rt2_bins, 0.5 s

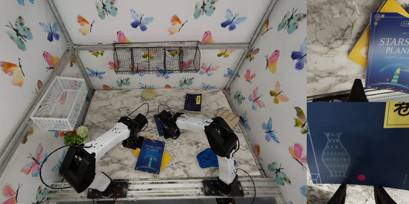R 304 -48 16, 15 2 -99, 20 -98 1, 43. L 197 166 95, 0 0 -100, -23 -97 0, 0. Camera -122 64 878, 64 -1 -77, -2 -100 0

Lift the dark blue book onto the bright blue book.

0 122 126 148 127 128 128 140 128 128 128 128 128 128 255
